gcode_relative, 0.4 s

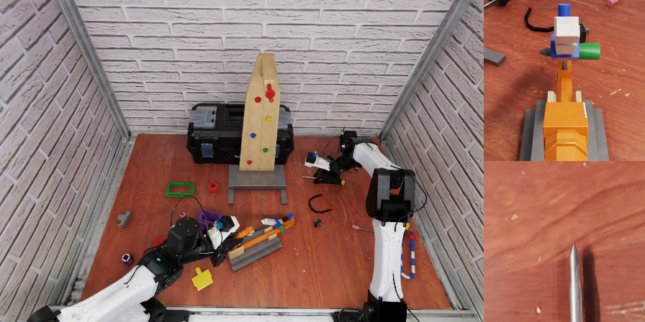R 503 -241 16, 11 49 -86, 97 -23 -1, 27. L 200 71 141, 42 -83 -38, -89 -45 1, 16. Camera -116 65 887, 63 -1 -78, 1 -100 1

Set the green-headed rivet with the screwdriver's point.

T1 G91 G1 X0.4 Y0.0 Z0.1 A0.0 B0.0 C0.0 S27.7
T2 G91 G1 X0.0 Y0.0 Z0.0 A0.0 B0.0 C0.0 S9.3
